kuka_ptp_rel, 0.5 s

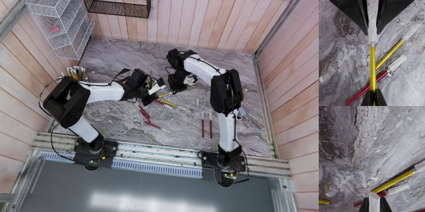R joints 36 123 101 -67 -8 98, 325 -41 67, -7 13 -99, -88 -47 0, 11. L joints -35 88 42 -5 18 21, 277 48 71, 33 -60 -73, -88 -47 -1, 6. Camera -192 -1 850, 47 3 -88, 11 -99 2

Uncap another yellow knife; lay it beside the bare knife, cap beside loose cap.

R: PTP_REL {A1 -4.25, A2 -0.56, A3 0.01, A4 -0.96, A5 2.43, A6 -3.90}
R: GRIP(0.0)
L: PTP_REL {A1 1.01, A2 -2.93, A3 -1.96, A4 -2.00, A5 0.28, A6 1.14}
L: GRIP(0.0)
